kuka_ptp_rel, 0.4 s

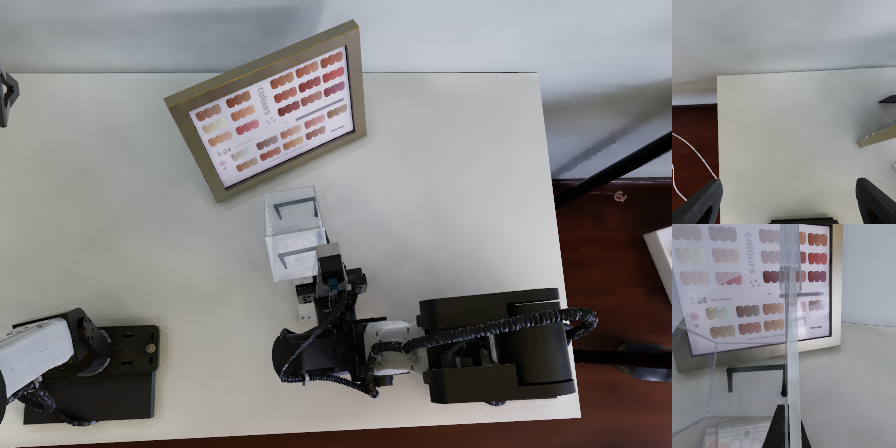R joints 93 108 29 21 81 54, 153 -40 74, 98 13 -12, 14 -99 4, 3. L joints 12 77 99 -84 7 12, 276 346 326, 48 -3 -88, -4 -100 1, 94. Camera 2 1 867, 21 -8 -97, -4 -100 7

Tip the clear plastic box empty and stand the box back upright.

R: PTP_REL {A1 0.00, A2 -0.21, A3 -0.68, A4 2.17, A5 -0.06, A6 -1.85}
R: GRIP(0.0)
